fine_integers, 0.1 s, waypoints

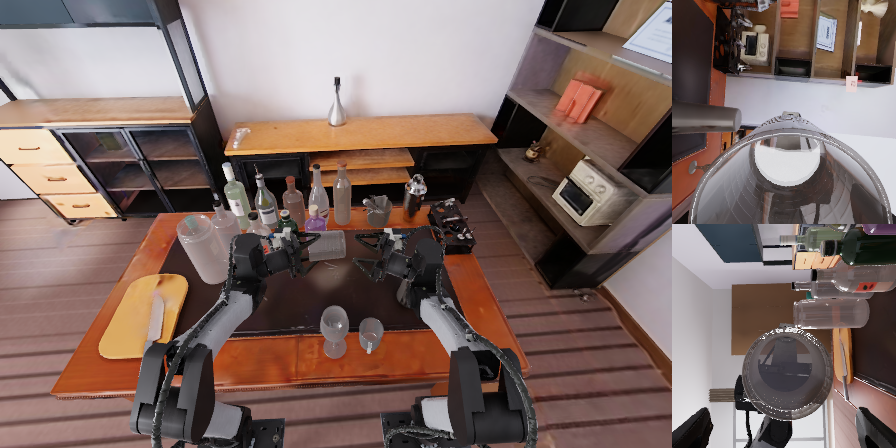R 361 -82 296, 48 88 -1, -2 0 -100, 93. L 375 28 294, 42 -91 -5, 10 -2 100, 79. Camera -102 -6 872, 70 -3 -72, -4 -100 0
36053,-8176,29596,-15366,4116,-3806,9289,37485,2813,29400,15781,4151,2723,7941

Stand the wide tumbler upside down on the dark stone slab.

36250,-7825,29656,-15238,3959,-3733,9320,37493,2913,29870,15720,4007,2866,3894
